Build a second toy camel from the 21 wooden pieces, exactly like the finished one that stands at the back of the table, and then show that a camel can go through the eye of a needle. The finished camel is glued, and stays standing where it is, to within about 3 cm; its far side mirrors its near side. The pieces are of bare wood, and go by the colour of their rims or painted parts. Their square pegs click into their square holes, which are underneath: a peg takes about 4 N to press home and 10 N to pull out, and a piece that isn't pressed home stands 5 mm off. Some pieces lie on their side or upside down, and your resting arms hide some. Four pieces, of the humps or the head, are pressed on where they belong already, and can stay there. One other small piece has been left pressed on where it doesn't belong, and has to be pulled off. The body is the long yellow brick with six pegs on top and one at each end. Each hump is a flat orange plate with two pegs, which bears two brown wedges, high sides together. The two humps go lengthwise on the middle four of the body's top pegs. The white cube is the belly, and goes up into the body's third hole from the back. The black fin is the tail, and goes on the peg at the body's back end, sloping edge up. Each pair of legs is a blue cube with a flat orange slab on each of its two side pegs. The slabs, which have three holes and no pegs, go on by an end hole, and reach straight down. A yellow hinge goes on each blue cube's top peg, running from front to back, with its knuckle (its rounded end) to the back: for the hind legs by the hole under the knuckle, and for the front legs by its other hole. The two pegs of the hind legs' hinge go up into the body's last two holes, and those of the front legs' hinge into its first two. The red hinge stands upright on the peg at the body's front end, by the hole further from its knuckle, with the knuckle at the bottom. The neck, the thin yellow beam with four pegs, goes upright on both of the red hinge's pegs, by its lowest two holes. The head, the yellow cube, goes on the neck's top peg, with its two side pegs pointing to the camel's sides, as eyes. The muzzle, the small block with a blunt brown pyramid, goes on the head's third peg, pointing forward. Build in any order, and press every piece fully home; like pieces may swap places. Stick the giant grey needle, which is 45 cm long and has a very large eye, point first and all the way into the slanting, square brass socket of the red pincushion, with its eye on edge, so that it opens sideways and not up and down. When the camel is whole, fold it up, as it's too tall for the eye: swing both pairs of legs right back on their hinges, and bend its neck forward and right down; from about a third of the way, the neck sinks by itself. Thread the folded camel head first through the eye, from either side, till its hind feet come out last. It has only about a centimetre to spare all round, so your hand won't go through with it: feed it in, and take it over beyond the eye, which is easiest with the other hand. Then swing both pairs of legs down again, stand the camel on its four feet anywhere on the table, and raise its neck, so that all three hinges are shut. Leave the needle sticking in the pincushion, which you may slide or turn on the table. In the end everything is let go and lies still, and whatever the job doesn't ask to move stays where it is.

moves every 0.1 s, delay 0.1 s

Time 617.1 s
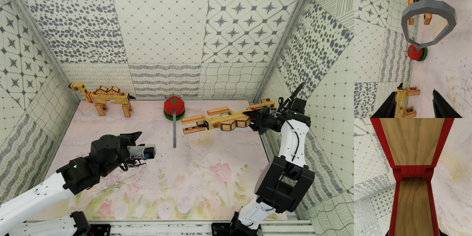C551 R572646380437543565516589458031 L466641347546540579514585449050

R488439492510498497490 L489471472497486500508
R485433490511498495490 L485467468499484500509
R483430489511498494490 L482465467501482500505
R478431488511498493490 L481470471503481500500
R474434487510498493490 L480474475505481501500
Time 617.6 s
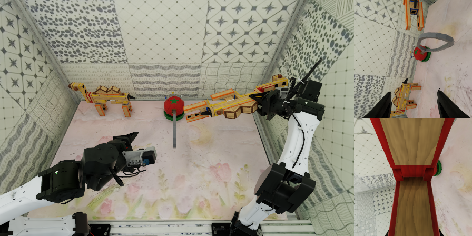C551 R571619381441535573528593478031 L468623331542536584524584452061

R470448485507499494490 L480481483507483501500
R471460485503500496490 L480484488508485501500
R473471486501502496490 L482485492508487500500
R483483489498504497490 L486489496506490500500
R482485488498504497490 L490492501505492500500
